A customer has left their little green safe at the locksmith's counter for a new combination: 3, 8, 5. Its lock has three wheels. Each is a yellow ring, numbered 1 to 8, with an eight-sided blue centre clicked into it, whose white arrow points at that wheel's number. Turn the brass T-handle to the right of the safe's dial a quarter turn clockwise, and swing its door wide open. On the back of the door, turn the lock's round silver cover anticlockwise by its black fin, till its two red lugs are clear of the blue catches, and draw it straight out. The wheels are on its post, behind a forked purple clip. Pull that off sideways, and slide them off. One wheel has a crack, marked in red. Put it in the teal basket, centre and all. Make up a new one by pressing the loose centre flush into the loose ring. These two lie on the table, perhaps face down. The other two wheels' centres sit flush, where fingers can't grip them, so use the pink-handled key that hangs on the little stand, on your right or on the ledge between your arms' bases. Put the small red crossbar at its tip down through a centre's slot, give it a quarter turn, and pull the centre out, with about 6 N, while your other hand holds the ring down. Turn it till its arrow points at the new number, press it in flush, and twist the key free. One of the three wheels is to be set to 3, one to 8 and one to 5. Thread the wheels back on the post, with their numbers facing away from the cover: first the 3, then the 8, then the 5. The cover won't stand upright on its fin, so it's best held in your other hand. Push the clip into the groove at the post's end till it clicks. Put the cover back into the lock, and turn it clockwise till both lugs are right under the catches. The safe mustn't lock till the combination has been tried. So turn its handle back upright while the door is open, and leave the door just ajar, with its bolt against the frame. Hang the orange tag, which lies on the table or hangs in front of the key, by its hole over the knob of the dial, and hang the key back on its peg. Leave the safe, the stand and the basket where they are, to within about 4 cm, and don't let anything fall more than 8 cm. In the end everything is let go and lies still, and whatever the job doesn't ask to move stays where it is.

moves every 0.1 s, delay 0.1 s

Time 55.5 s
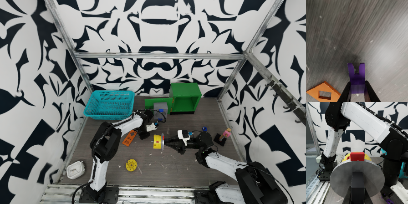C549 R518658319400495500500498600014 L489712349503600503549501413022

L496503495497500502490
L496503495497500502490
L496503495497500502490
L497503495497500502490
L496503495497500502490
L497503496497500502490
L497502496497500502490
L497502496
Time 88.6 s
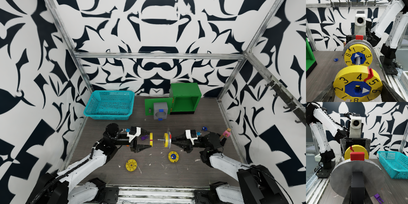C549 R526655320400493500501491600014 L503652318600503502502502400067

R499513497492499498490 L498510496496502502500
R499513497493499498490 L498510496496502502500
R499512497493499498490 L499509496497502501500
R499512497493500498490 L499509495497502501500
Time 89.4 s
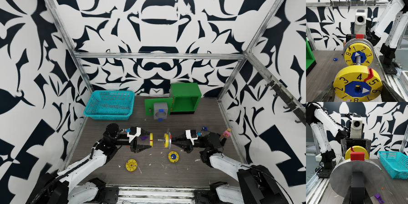C549 R526655319400493500501491600014 L503653318600504501501501400067

R499513498492500498490 L499508496497502501500
R499514498492500498490 L499508496497502501500
R499513497492500498490 L498508497497502501500
R499513498492500498490 L498508497497502501500
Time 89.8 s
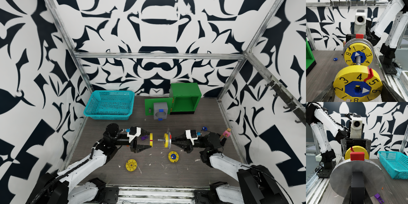C549 R526655319400493500501491600014 L503653318600504501501501400067

R499513497492500498490 L499507497497501501500
R499513497492500498490 L499506497
R499512497493500498490 L499506497
R499512497493500499490 L499506498
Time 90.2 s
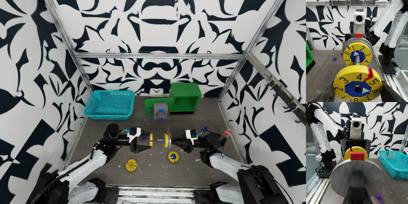C549 R526656319400494500501492600014 L503653317600504501501500400067

R499512498493500499490 L499506498
R499512498493500499490 L498505498
R499513498492500498490 L498505498
R499514498492500498490 L499505498
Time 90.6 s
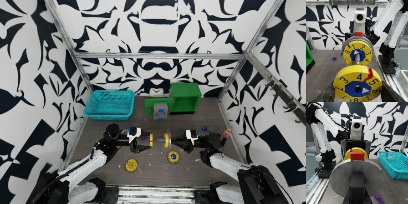C549 R526655319400493500501491600014 L503654317600504501501500400067

R499514498492500498490 L499505498
R499514498492500498490 L499504498
R499514498492500498490 L498504499
R499514498492500498490 L477504500
R499514498492500498490 L456503500
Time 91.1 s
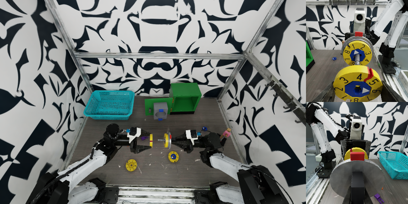C549 R526655319400493500501491600014 L502654317600504500500500400067

R499514498492500498490 L441506511495492506500
R499512498493500498490 L441509516491486510500
R499509499494500499490 L445513524486480514500
R499505501497500500490 L446517531482476516500
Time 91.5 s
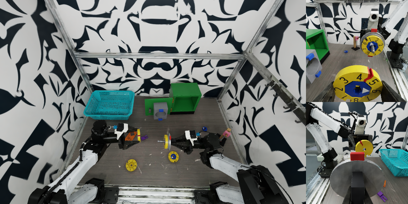C549 R526658318400495500500496600014 L482653327597511519520499402067

R499503501 L445523535480472517500
R499502501 L444528539478469518500
L443529541478467518500
L441525543479466519500
